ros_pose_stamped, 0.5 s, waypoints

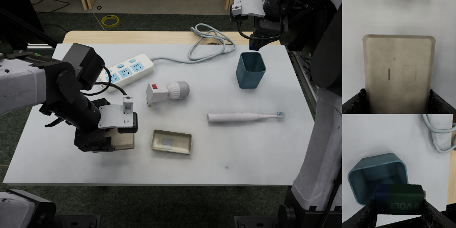R 456 -238 149, 19 7 -98, 97 -13 19, 43. L 204 140 55, 6 -26 -96, -99 -10 -4, 56. Camera -70 -5 567, 56 0 -83, 0 -100 1
right_pose: {position: {x: 0.4557, y: -0.2381, z: 0.1494}, orientation: {x: 0.744, y: 0.660, z: 0.095, w: 0.040}}
right_gripper: {position: 0.0433}
left_pose: {position: {x: 0.2039, y: 0.1397, z: 0.0553}, orientation: {x: 0.733, y: -0.667, z: 0.110, w: 0.076}}
left_gripper: {position: 0.0565}

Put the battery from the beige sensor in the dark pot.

right_pose: {position: {x: 0.4442, y: -0.2447, z: 0.1331}, orientation: {x: 0.698, y: 0.715, z: 0.007, w: 0.015}}
right_gripper: {position: 0.0000}
left_pose: {position: {x: 0.1854, y: 0.1462, z: 0.0164}, orientation: {x: 0.720, y: -0.684, z: 0.076, w: 0.083}}
left_gripper: {position: 0.0156}
